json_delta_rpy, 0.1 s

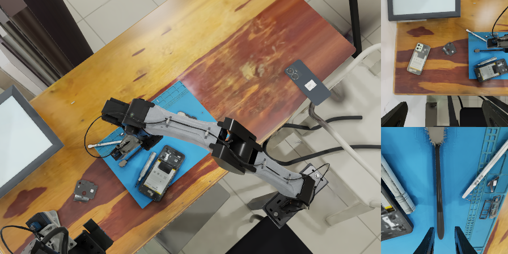R 429 6 48, 5 2 -100, 100 4 5, 27. L 276 276 326, 48 2 -87, 2 -100 -1, 92. Camera 152 61 1090, 20 -17 -97, -65 -76 0

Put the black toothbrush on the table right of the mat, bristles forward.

{}
